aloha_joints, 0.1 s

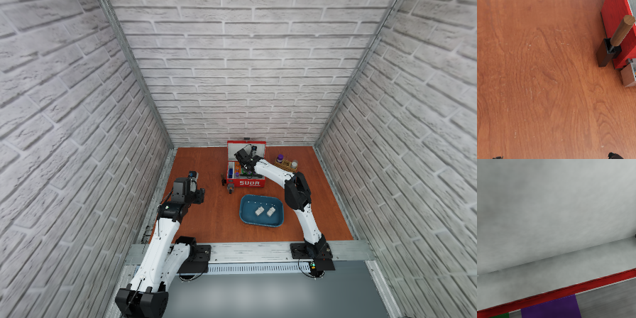R joints 40 130 112 -43 37 48, 480 -33 118, 67 -22 -71, -30 -95 1, 34. L joints -7 45 46 -46 0 1, 248 268 201, 70 -9 -71, -14 -99 0, 60. Camera -124 69 906, 63 -1 -77, -2 -100 0
[-0.125, 0.784, 0.798, -0.797, 0.000, 0.010, 0.64, 0.703, 2.271, 1.954, -0.757, 0.654, 0.833, 0.36]

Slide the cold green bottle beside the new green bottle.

[-0.125, 0.784, 0.798, -0.797, 0.000, 0.010, 0.64, 0.703, 2.271, 1.954, -0.757, 0.652, 0.832, 0.36]
